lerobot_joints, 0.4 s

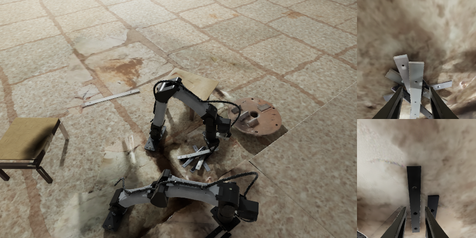R joints 4 141 147 -94 0 -50, 470 -196 135, 4 0 -100, 81 -58 3, 32. L joints 2 101 67 -49 5 -32, 334 225 56, 11 -9 -99, 54 -83 14, 45. Camera 408 -583 1112, -21 66 -72, 95 31 0
{"right_j1.pos": 4.3, "right_j2.pos": 140.8, "right_j3.pos": 146.5, "right_j4.pos": -93.6, "right_j5.pos": 0.0, "right_j6.pos": -50.3, "right_grip.pos": 35, "left_j1.pos": 1.9, "left_j2.pos": 101.2, "left_j3.pos": 66.6, "left_j4.pos": -49.2, "left_j5.pos": 5.3, "left_j6.pos": -31.6, "left_grip.pos": 48}

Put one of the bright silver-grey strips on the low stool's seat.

{"right_j1.pos": 4.7, "right_j2.pos": 134.8, "right_j3.pos": 147.1, "right_j4.pos": -93.2, "right_j5.pos": -0.2, "right_j6.pos": -50.4, "right_grip.pos": 35, "left_j1.pos": 2.3, "left_j2.pos": 102.4, "left_j3.pos": 65.6, "left_j4.pos": -46.4, "left_j5.pos": 5.4, "left_j6.pos": -30.7, "left_grip.pos": 47}
